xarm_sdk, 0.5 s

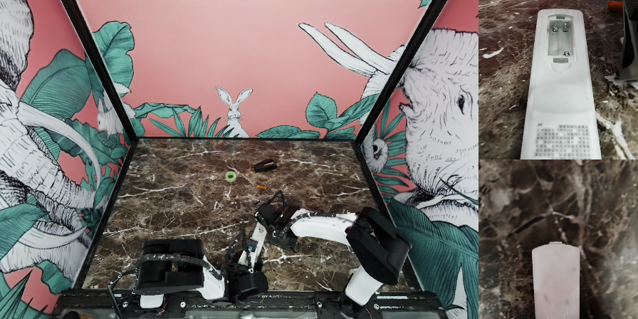R 210 -113 14, 19 -10 -98, -39 -92 2, 39. L 161 -8 15, 80 -34 -50, -38 -92 2, 48. Camera -128 47 889, 64 0 -77, 1 -100 1
right.set_servo_cartesian([209.8, -112.8, 14.4, 178.9, -12.6, -22.6])
right.set_gripper_position(358)
left.set_servo_cartesian([161.1, -7.5, 14.9, 177.8, -60.1, -20.5])
left.set_gripper_position(445)

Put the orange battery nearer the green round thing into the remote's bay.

right.set_servo_cartesian([227.5, -106.5, 74.8, 178.8, -10.7, -15.2])
right.set_gripper_position(365)
left.set_servo_cartesian([160.9, -7.7, 15.0, 177.5, -60.1, -20.3])
left.set_gripper_position(308)
